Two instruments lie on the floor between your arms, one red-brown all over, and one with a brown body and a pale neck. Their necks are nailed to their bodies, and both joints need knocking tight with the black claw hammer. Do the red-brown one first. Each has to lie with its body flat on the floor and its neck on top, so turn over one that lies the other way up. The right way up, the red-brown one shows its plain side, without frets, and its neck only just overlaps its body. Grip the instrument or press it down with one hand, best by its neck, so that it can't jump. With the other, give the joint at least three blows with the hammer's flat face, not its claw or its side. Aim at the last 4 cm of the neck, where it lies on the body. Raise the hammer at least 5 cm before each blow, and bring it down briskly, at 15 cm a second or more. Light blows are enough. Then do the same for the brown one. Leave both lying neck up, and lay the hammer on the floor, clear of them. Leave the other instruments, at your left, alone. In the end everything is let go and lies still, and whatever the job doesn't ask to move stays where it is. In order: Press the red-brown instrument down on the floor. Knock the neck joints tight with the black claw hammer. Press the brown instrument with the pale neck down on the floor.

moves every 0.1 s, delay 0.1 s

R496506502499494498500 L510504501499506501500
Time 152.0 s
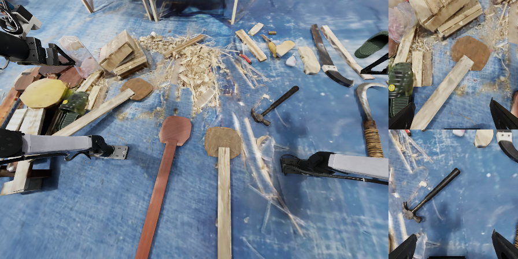C570 R639575320504587548599501489092 L371574344505586550600500491092

R493512503497489496500 L520508502498512502500
R488520505495480493500 L535514502497521504500
R484524508495474490500 L544517502497527506500
R481530509494468488500 L551520500497532507500
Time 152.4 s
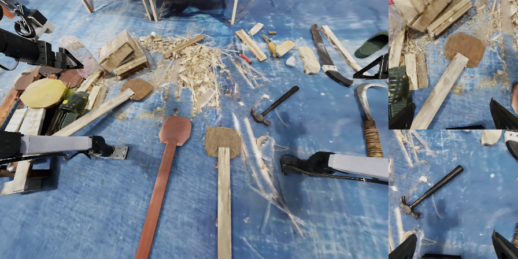C570 R636579320501589545600498501092 L379577344510588546597501476092

R479534509493464487500 L555522497498535508500
R478536509492461486468 L557524493498537509493
R478536508492460486468 L557524489498538509493
R478535507493459487486 L555524485498538509500
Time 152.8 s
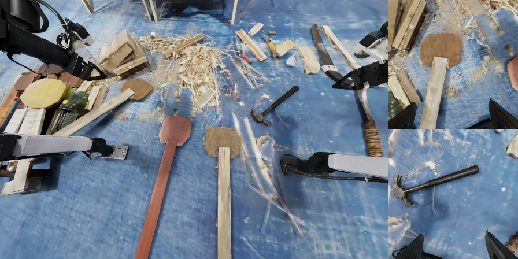C570 R629590323496593537592489537068 L399585342520591536580507440087

R479535507494459487500 L554524482499538509500
R478535506494458488500 L553524476500538508500
R477535505494458488500 L552523473500538508500
R477535504494458489500 L550523468500538508500
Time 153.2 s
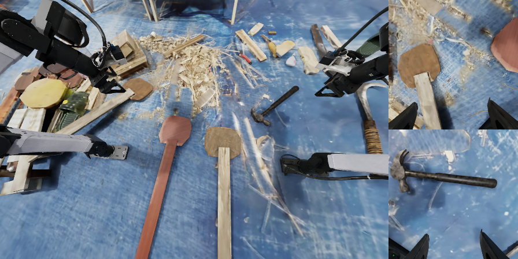C570 R621602326493596527568485572061 L417593334525594524546511412086

R476535503495458490500 L549524466501538508500
R476536502495458490500 L545524462501538508500
R476536501494457491500 L542524459502538507500
R476536501494457491500 L539524456502539507500
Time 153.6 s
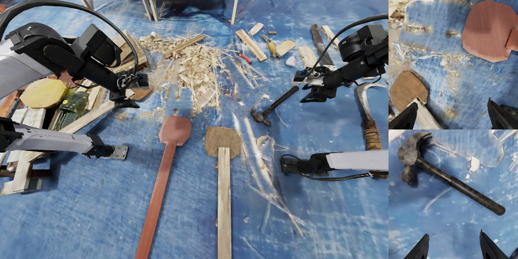C570 R612615327492598516525487596061 L436602319524596512498513401086

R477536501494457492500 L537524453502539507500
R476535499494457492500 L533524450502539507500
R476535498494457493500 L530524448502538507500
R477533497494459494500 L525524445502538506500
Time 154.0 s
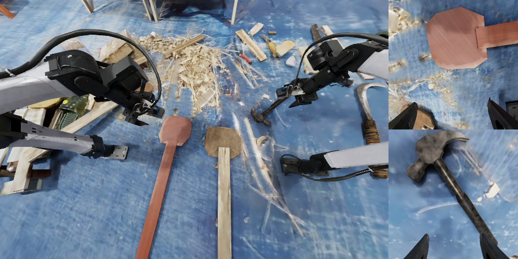C570 R604626328494600506482493598061 L447610301520598503454512412086

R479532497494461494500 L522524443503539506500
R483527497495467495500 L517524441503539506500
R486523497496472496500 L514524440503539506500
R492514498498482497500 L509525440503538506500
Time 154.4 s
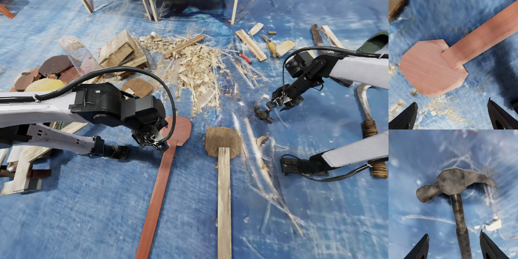C570 R597635327497600498449500586061 L454618280513599498420509440086

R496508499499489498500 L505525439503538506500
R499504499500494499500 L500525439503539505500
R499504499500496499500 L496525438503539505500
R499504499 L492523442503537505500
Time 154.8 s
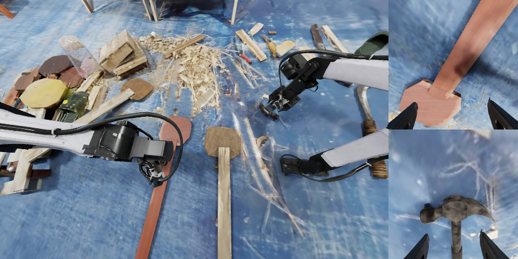C570 R596636327498600497443501582061 L454625261506600497403505475086

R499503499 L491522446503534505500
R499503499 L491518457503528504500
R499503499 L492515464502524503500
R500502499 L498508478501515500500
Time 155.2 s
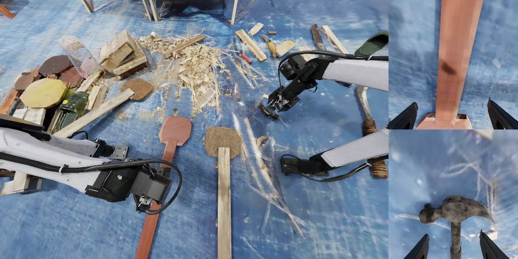C570 R596637327499600497441501581061 L450632244499600500401499511086

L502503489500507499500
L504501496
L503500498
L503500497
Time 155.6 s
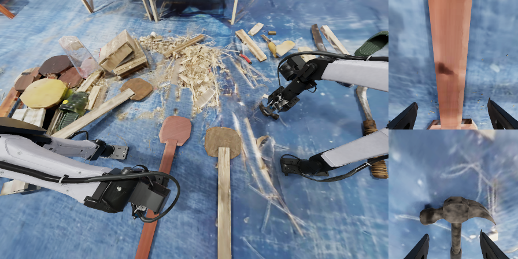C570 R596637327499600497441502581061 L449634241499600501402499520086

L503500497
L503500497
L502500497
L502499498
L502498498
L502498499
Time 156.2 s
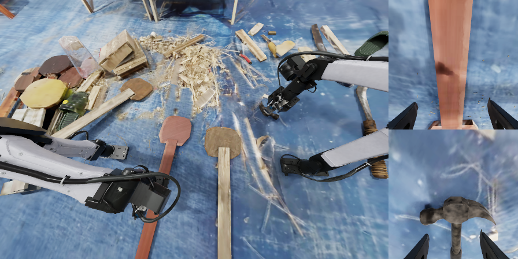C570 R596637327499600497441502581061 L450634240499600501402499521086

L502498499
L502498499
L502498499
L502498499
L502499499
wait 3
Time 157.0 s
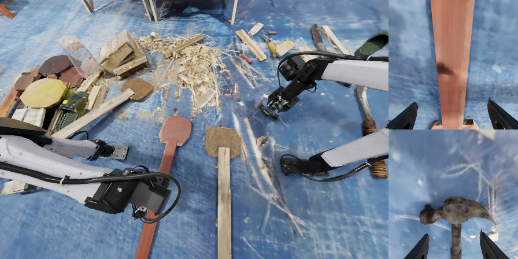C570 R596637327499600497441502581061 L450634240499600500402499521086

R505500505 L500506500
R511501510501501499500 L500513499
R519501517502502498500 L498523501
R526500524503502497500 L492533503501500504500
R529501529504502497500 L487540506502500506500
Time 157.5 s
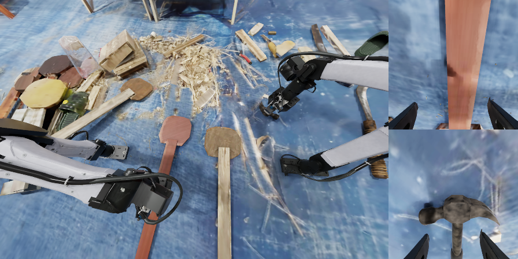C570 R600639328500600495442504581061 L454637238504600498402504521086

R529502533505501497500 L485542506502500506500
R524508529505500497500 L485536506502500505500
R520513525504500498500 L485531507502500505500
R514517517503500498500 L486521506502500505492
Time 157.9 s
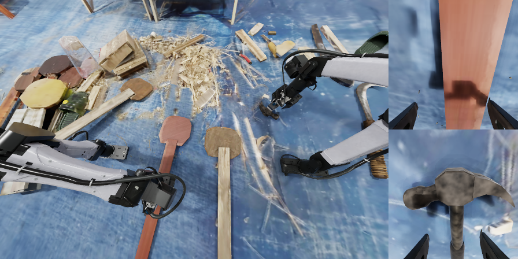C570 R607644336503600499443503582061 L454647239503600499402503521086

R510521511 L485517506502500505492
R508521504 L487517506502500504489
R507522498 L487517506502500504492
R507513498498501499489 L488517506502500504491
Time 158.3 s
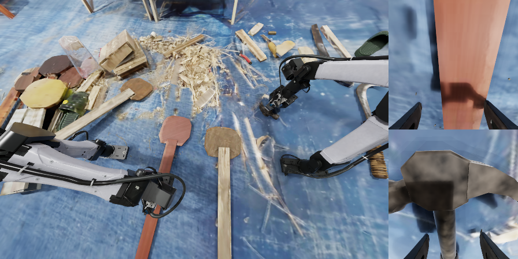C570 R608650339503600502442501582061 L453647239502600498402503521074

R507506499499501500489 L488517507502500504494
R507503499499501500486 L488517507502500504460
R507503499499501499491 L488517507502500504460
R507503498499501499489 L488517507502500504460
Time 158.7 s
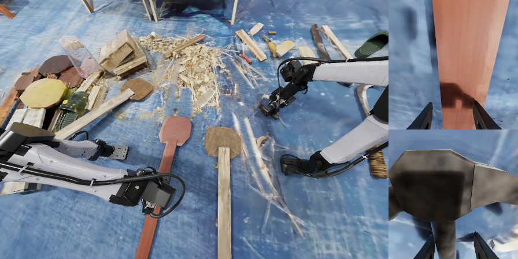C570 R608651339503600502442500581042 L453647238503600498402503521030

R507502498498501499492 L489516507503500504470
R507502498498501499461 L490512507503500504483
R505502499499501499465 L488509508503500505500
R503502499499501499479 L488509508503500505500
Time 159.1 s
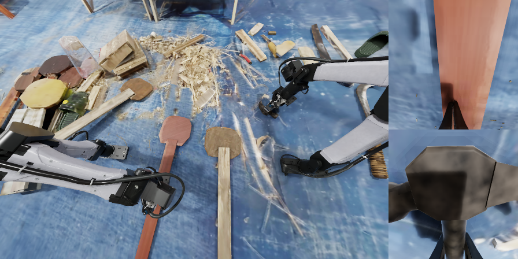C570 R609651339503600502442500582022 L453647238503600497402504521000

R503502499499501499479 L488509508503500505500
R503493499499501499479 L488510508503500505500
R503483499 L488509508503500505500
R498469499501501500490 L488509507503500505500
R491456503503501501490 L488509507503500505500
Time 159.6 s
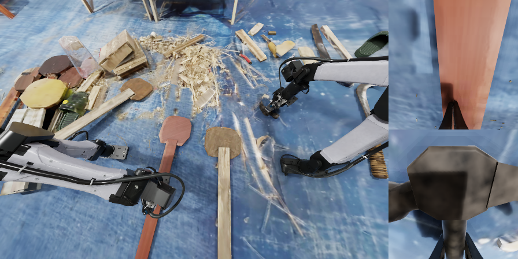C570 R611651336505600496443506582022 L453647238503600497402504521000

R474444509509500505490 L488509508503500505500
R459432517516501508490 L488509508503500505500
R438426519523499511490 L488509508503500505500
R424424515525499515490 L488509508503500505500
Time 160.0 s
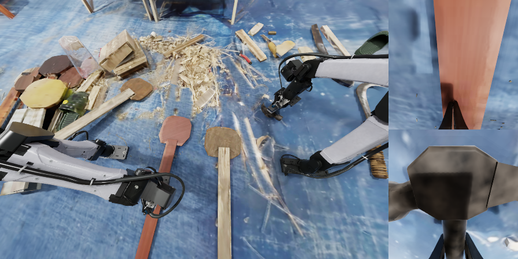C570 R607645333507599492443510581022 L453647238503600497402504521000

R415429508525497518490 L488509507503500505500
R412435503524497520490 L488509507503500505500
R411438500523495522490 L488509508503500505500
R410440497523494524490 L488509508503500505500
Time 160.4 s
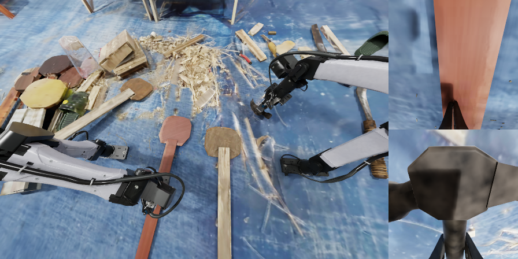C570 R582633332497599511436489576022 L453647238503600497402504521000

R411442493521492525490 L488510508503500505500
R411444489520490526490 L488510507503500505500
R412447483518489527490 L488509508503500505500
R413448480517488527490 L488509508503500505500
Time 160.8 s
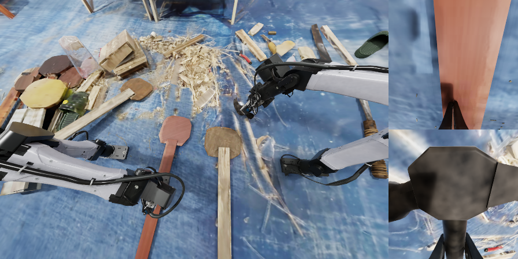C570 R559628331481595525432469566022 L453647238503600497402504521000

R413448477516488528490 L488509508503500505500
R413447477515488529490 L488509507503500505500
R413449475514488530490 L488510507503500505500
R414454473513487530490 L488509508503500505500
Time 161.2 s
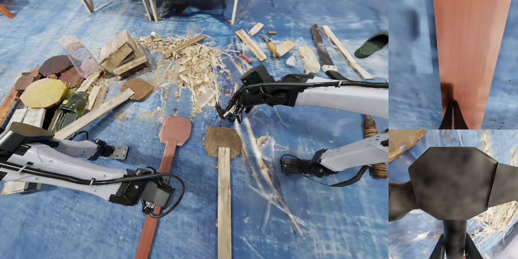C570 R534624326458584536433445550022 L453647238503600497402504521000

R415461470511487529490 L488509508503500505500
R416465467509487527490 L488510508503500505500
R417463466508488528490 L488509508503500505500
R416457465508488530490 L488509508503500505500
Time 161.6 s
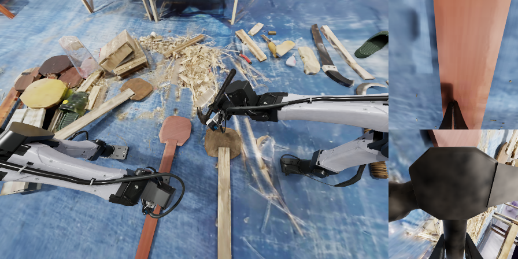C570 R509624319437567539442426533022 L453647238503600497402504521000

R415451465508489532490 L488510507503500505500
R413444465508489533490 L488509507503500505500
R415436467508490534490 L488509508503500505500
R417427468508491535490 L488509508503500505500
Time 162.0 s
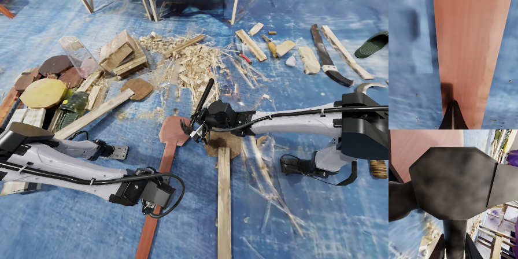C570 R484632308420550534455413521022 L453647238503600497402504521000

R428421473507492533490 L488510508503500505500
R438419476506493531490 L488509508503500505500
R457419483504495526490 L488510508503500505500
R470419488503497523490 L488509507503500505500
